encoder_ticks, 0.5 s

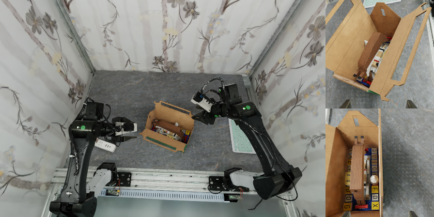R joints 20 75 80 -59 -33 -38, 270 -110 273, 27 67 -69, 93 -37 1, 56. L joints -1 55 68 -78 52 82, 166 172 277, 23 -78 -58, -95 -7 -30, 55. Camera -122 33 974, 50 2 -86, 4 -100 0
2273,2903,2960,1380,1676,1617,56,2034,2669,2822,1161,2643,2976,55

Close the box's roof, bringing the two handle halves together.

2270,2888,2965,1383,1663,1613,56,2025,2553,2730,1184,2634,3223,56
